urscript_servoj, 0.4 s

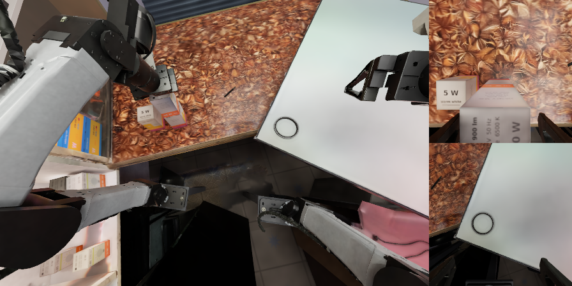R joints -13 78 99 -84 -6 -11, 276 -285 315, 46 -1 -89, -2 -100 0, 93. L joints -8 84 79 -64 -11 -25, 328 221 208, 38 14 -91, 32 -95 -1, 83. Camera 65 -6 567, 28 10 -95, 12 -99 -7
servoj([-0.2301, 1.3566, 1.7196, -1.4629, -0.0962, -0.1884]) # right
rq_move(0) # right
servoj([-0.1408, 1.4580, 1.3768, -1.1152, -0.1933, -0.4305]) # left
rq_move(27) # left

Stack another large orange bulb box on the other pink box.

servoj([-0.1495, 1.4936, 1.5547, -1.2977, -0.2062, -0.5982]) # left
rq_move(26) # left
